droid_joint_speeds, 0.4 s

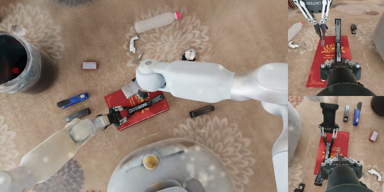R joints 0 65 -69 75 14 -31 -45, 421 -21 139, -5 22 -97, 98 22 0, 9. L joints 6 -57 91 -68 -47 -14 15, 356 26 66, 6 -70 -71, -100 -8 0, 31. Camera 333 -23 1120, 7 -3 -100, -31 -95 1

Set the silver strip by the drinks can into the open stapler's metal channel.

[-0.31, -0.19, 0.11, 0.35, 0.08, -0.30, 0.40, 1.00, 0.00, 0.00, 0.00, 0.00, 0.00, 0.00, 0.00, 1.00]
